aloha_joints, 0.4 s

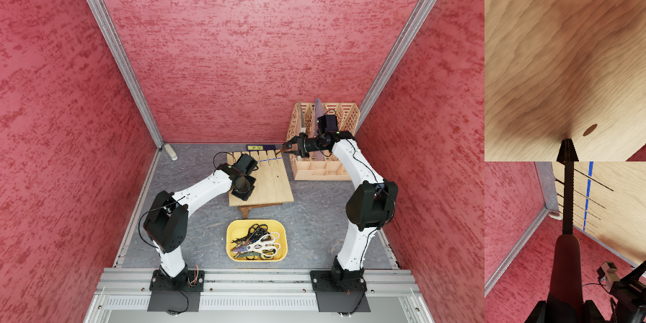R joints 5 113 108 -49 -53 92, 459 -126 266, 28 82 -49, -82 -6 -56, 29. L joints -38 102 81 -45 4 -96, 323 28 134, 27 -32 -91, 77 -49 40, 0. Camera -121 62 885, 63 0 -77, 0 -100 0
[-0.672, 1.779, 1.422, -0.787, 0.075, -1.673, 0.00, 0.091, 1.968, 1.879, -0.856, -0.922, 1.607, 0.32]

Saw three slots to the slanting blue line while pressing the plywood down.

[-0.672, 1.797, 1.410, -0.789, 0.076, -1.678, 0.00, 0.092, 1.959, 1.865, -0.853, -0.931, 1.601, 0.00]
